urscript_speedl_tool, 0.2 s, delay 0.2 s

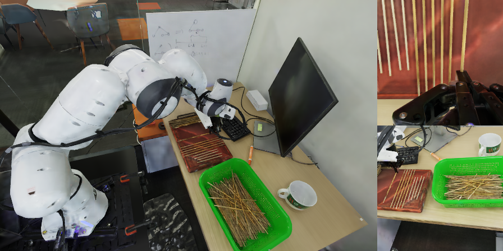R 176 786 672, -2 100 2, -36 -3 93, 3. Camera 875, 4 74 67, 100 -6 0

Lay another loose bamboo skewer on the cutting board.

speedl(in_tool([0.000, 0.008, 0.044, 0.02, -0.01, -0.01]), a=5)
rq_move(255)
